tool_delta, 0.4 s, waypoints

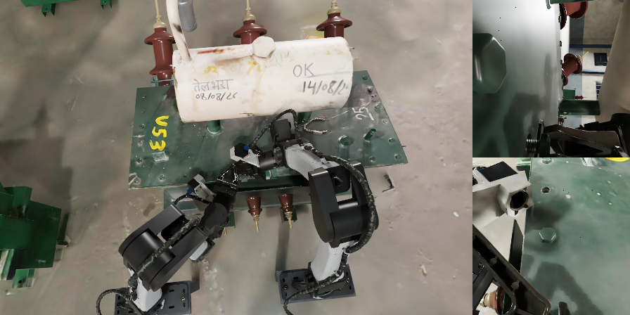R -16 784 284, -88 46 -9, -5 10 99, 15. L -23 784 269, 29 18 94, 8 -98 16, 77. Camera 803, -1 92 38, 100 1 0

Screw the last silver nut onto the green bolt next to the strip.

R500500500500503498485 L499516500494499496499
